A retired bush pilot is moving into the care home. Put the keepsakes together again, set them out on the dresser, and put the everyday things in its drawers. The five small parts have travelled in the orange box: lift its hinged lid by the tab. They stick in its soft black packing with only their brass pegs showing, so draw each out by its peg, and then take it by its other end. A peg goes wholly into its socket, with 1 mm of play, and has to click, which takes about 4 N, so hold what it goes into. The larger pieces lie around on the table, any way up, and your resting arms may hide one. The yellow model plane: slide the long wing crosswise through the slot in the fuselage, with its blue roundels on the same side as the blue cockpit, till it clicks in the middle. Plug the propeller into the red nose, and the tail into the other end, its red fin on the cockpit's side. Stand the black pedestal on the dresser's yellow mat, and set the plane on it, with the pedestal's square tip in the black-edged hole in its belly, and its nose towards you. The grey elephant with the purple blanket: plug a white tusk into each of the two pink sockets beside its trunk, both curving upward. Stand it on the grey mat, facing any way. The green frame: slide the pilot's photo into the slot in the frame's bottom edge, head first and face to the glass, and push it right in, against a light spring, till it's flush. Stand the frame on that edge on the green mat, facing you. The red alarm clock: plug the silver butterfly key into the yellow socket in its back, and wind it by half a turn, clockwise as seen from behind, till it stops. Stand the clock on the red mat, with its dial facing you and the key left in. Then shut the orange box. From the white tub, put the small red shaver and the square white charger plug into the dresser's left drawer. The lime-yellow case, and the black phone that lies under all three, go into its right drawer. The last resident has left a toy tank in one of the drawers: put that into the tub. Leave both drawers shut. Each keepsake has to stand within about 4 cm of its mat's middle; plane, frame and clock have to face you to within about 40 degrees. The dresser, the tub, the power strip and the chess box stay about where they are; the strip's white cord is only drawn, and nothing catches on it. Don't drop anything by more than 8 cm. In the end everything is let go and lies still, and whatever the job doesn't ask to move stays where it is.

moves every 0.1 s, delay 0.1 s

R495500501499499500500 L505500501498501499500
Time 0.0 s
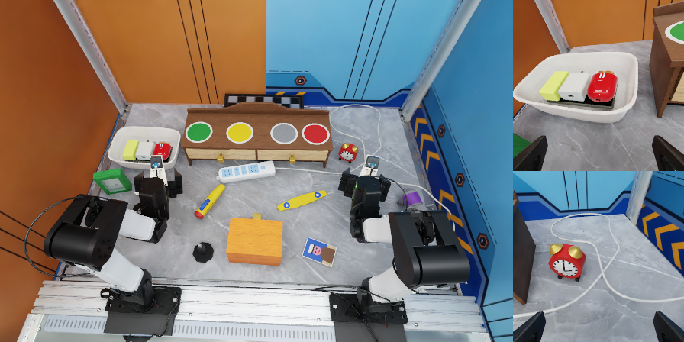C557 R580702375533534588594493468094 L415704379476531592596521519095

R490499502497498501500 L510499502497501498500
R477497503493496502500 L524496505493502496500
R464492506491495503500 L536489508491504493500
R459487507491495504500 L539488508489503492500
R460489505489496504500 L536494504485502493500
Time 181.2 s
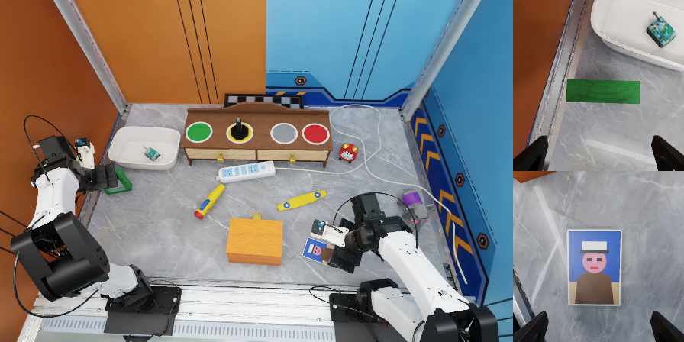C557 R549714317469594514537499593090 L377693364487588546598503522094

R500501498 L501512505501503496500
L502512504501503496500
L502511504501503497500
L504510505501503497500
L505508504501503497500
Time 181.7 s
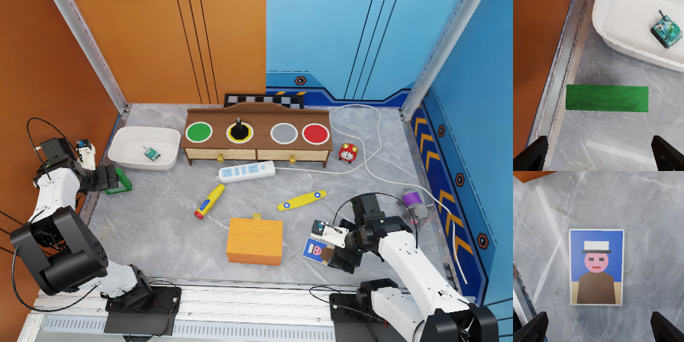C557 R549714316469594513537500593090 L375697365488588546598502522094

L505505503501503496500
L505504502500503496500
L506504502500503496500
L506504501500503496500
L506503501501503496500
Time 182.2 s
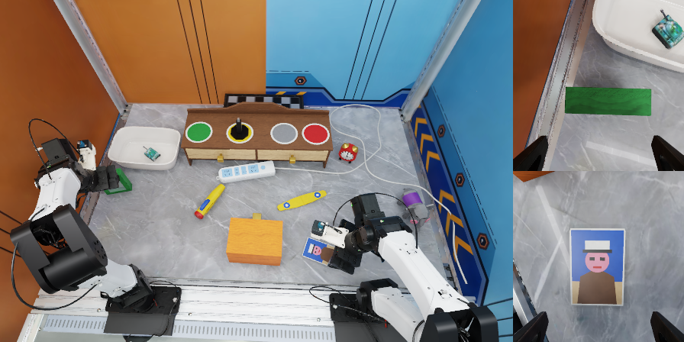C557 R549714316469594513537500593090 L375697366488588546598502522094

L506503502501503496500
L506503501501503496500
L506503501500502496500
L506503501500502496500
L506503501500502496500
L506503501500503496500
L506503501500503496500
L505503501500502497500
L505502500500502497500
L504502500500502497500
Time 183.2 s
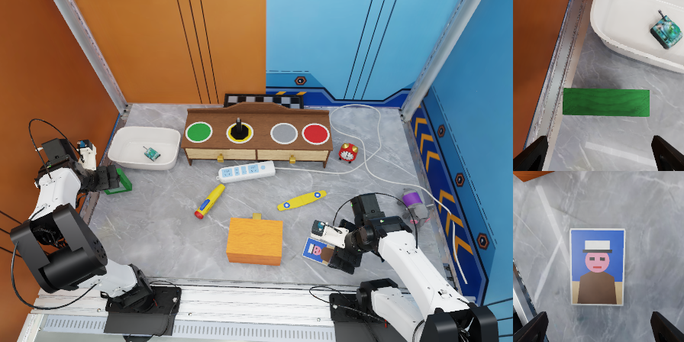C557 R549714316469594513537500593090 L376698366489588546598502521094

L504502500500502497500
L504502500500502497500
L504502500500502497500
L504502500500502497500
L504502500
L503502499
L502501499
L502501499
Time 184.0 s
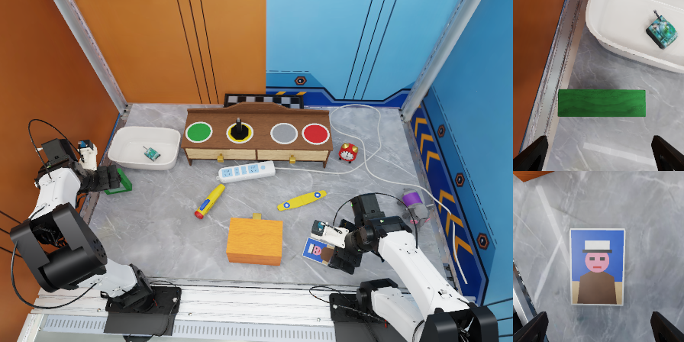C557 R549714316469594513537500593090 L376698366491588547598500520094

L501501499
L501503500
L500505501
L498512506499500501500
L496518511
L496522514
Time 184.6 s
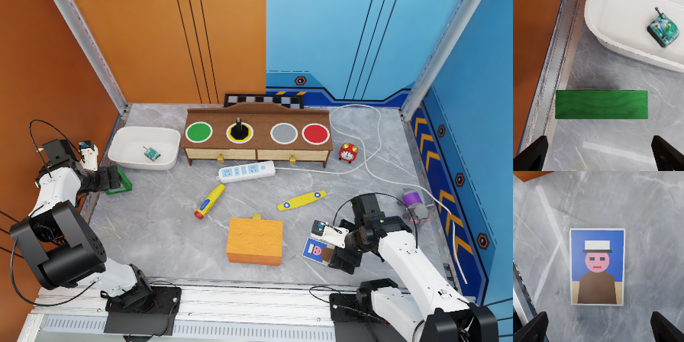C557 R549714316469594513537500593090 L376700367492588546598499520094

L495523514
L497515512501499503500
L497512512501499503500
L497511511501498503500
L496512510501498503500
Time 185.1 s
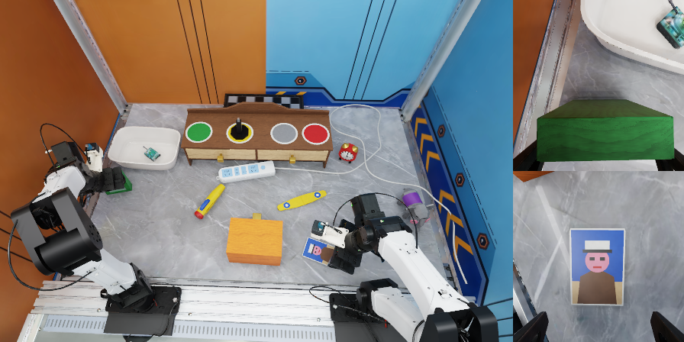C557 R549714316469594513537500593090 L375708371492589546598499519094

L497512507500498502500
L497510506
L498509506
L498509506
L499509506
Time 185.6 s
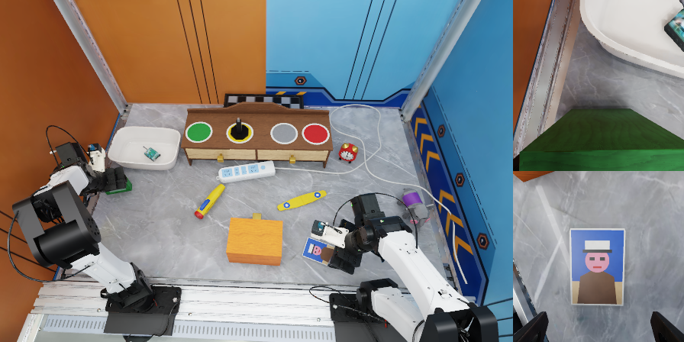C557 R549714316469594513537500593090 L374711373492588546598499519094

L499507504
L499505503
L499504502
L500503501
L500503501
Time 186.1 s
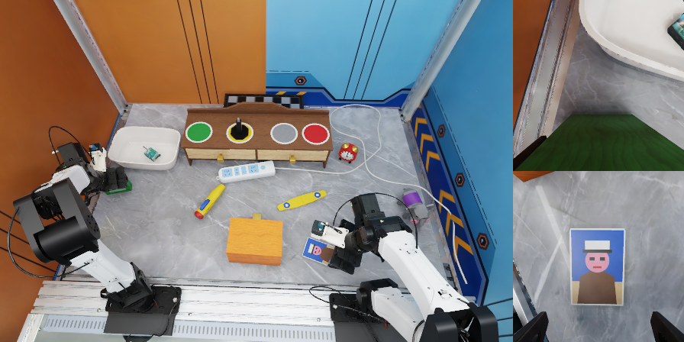C557 R549714316469594513537500593090 L374713375492588546598500519094

L500503500
L500503500
L500503500
L500503500
L500503500
L500503500
L500503500
L500502500
hold
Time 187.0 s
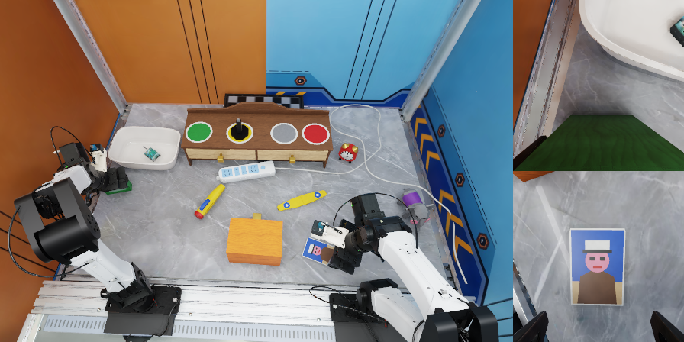C557 R549714316469594513537500593090 L374714375490588546598501520094

hold
hold
L501500500500500500460
L501500500500500500460
L500500500500500500460
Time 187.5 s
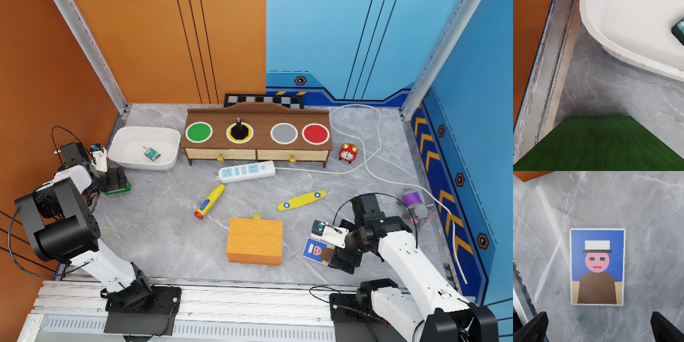C557 R549714316469594513537500593090 L374714375490588546598501520085

L500500500500500500460
L500500500500500500460
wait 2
L500496500
L500492500
L500482500
L500471500
L500469500
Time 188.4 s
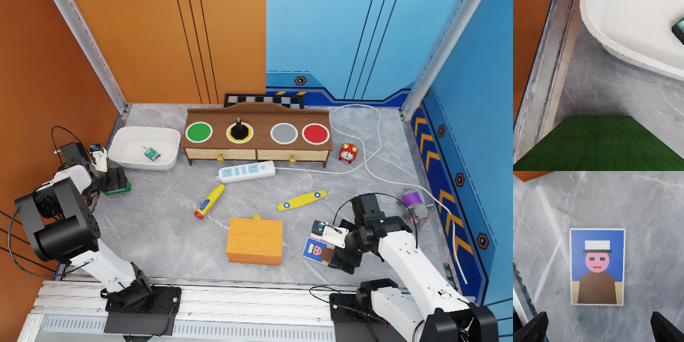C557 R549714316469594513537500593090 L374714375490589545598501520085

L499468503
L498472504504500502490
L498476504504500502490
L498478505504500502490
L497478506505500503490
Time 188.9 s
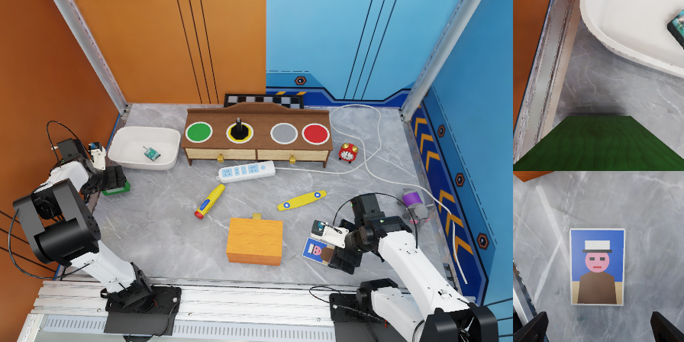C557 R549714316469594513537500593090 L375711373492590542598500521085

L497477507505500503490
L496477507506500503490
L497477507506501503490
L496477507506501503490
L496477507506501503490
L496477507506500503490
L496478507506500503490
L497478507506501503490
L496478507506501503490
L496478507505500503490
L496478507506501503490
L496478507506501503490
L497478507506501503490
L497478507506501503490
L497478507506501503490
L497478507506501503490
L497478507505501503490
L497480507505500502490
L497486506503500501490
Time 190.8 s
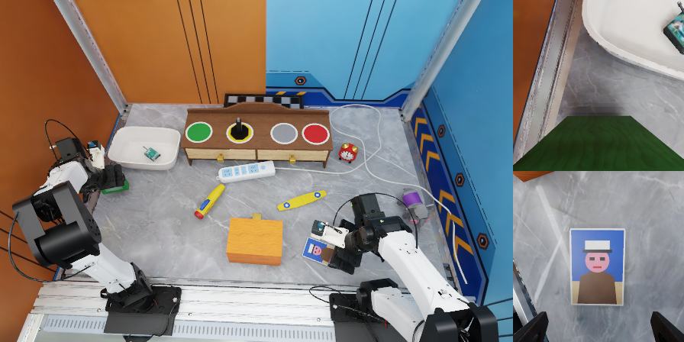C557 R549714316469594513537500593090 L375708373490589544598501521085

L499493503
L500495502
L499495502
L499495503
L499495503
R500502500 L499495503
R500504499 L499495503
R499510499500501501500 L499495503
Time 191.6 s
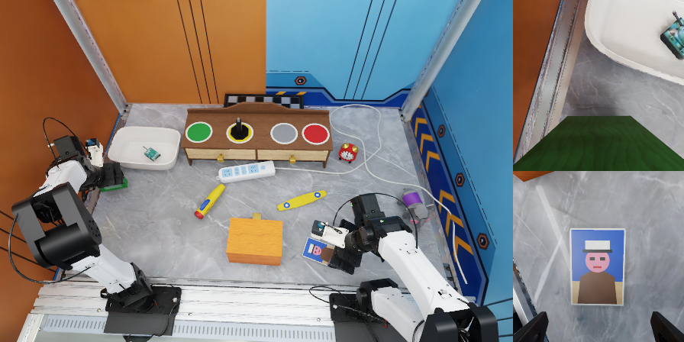C557 R549715316469594512537500593090 L374707374490589544598501521085

R498512500 L499495503
R497512502502501502500 L500497502
R497509505503501502500
R496506506504501502500
R497506507504501502500
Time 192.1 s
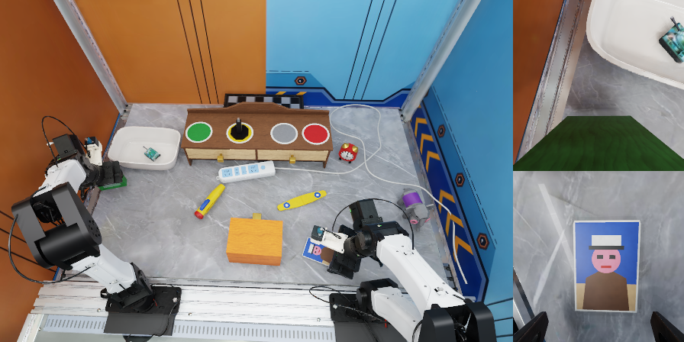C557 R549720314468594510538502593090 L374705375489589545598501521085

R497506506503501502500
R497507506503500502500
R497504506
R498502506
R498500506
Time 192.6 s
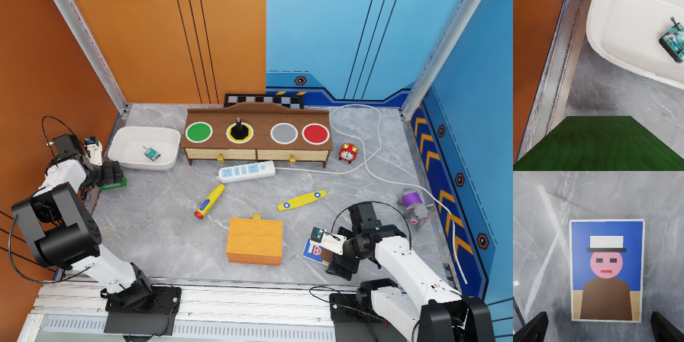C557 R549722314468594512538502593090 L374705375489589545598501521085

R498499505
R498500504
R499499504
R499499503
R499499503
R498499503
R498499503
R498499503
R498499503
R499499503
R499499503
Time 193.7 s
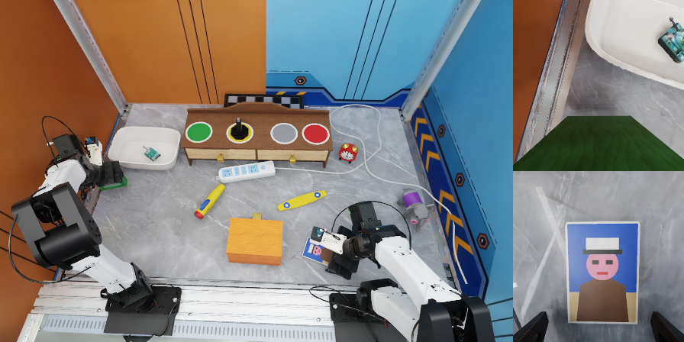C557 R549722315467594513538501592090 L374705375490589545598501521085

R499500502
hold
hold
hold
hold
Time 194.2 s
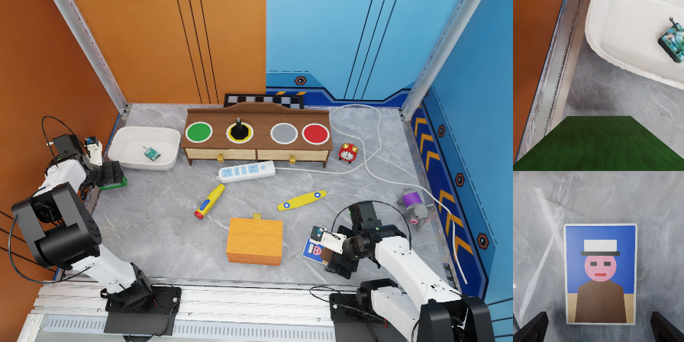C557 R549722315467593514538500592090 L374705375490589545598501521085

hold
R500501500
R500504500
R500507500
R500507500
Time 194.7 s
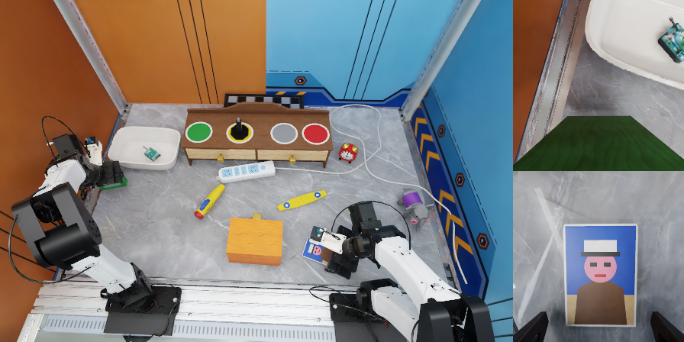C557 R549723315467593513538500592090 L374705375490589545598501521085

R500507502
R499507502
R500500500
R500500500500500500500
hold
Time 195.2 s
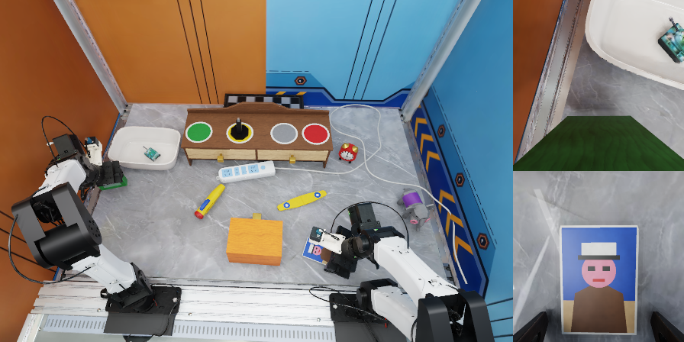C557 R548724316466593514538500593090 L374705375490589545598501521085

hold
R500501500500500500460 L505498500500500499490
R500502500500500500460 L510497500499500497490
R501503499500500499460 L523492500497500492490
R502503499500500499460 L534488499495499488490
R502504499500500499460 L539485499495499486490
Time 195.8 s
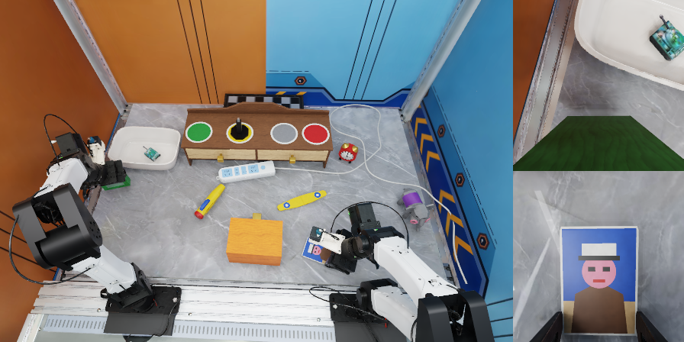C557 R548724316465593514538500593063 L378704375493590544598498520085

R502504499500500499460 L543485496494498484490
R502504499 L545488493492497482490
R502504499 L546490491490496481490
R502502499 L548491491489496480490
R502500499 L549492491488496480490
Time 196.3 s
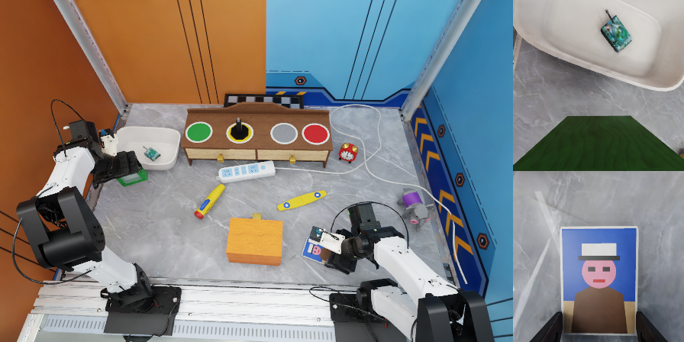C557 R548724316465592515538500593063 L395697375509592538596482521085

R502499499 L546494491488496480490
R502490500 L547497492487496480490
R502482500 L547499492486496479490
R502476502 L545502493486496480490
R499470511505500495490 L546503493485496480490
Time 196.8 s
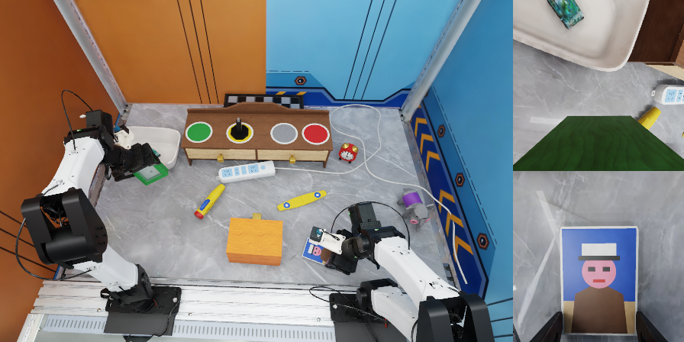C557 R548722315465593514538501593063 L413691374527591530590465526085

R498468516507500493490 L546503493484496479490
R498470519507500491490 L545502494485496480490
R497468524510502489490 L545500493485496480490
R495467529513503488490 L546498492485496480490
R494467531514504488490 L545497493485497480490
